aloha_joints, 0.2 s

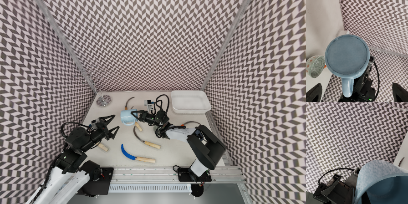R joints 41 97 47 61 -32 75, 293 73 274, 27 95 15, 37 4 -93, 9. L joints -21 28 29 -11 15 -98, 234 171 268, 79 -58 -19, 26 4 96, 93. Camera -42 -58 798, 63 1 -78, 0 -100 -1
[-0.359, 0.492, 0.498, -0.197, 0.269, -1.703, 0.98, 0.722, 1.694, 0.820, 1.062, -0.565, 1.307, 0.09]

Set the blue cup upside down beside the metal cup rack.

[-0.359, 0.492, 0.498, -0.195, 0.268, -1.704, 0.99, 0.717, 1.663, 0.818, 1.074, -0.553, 1.300, 0.00]
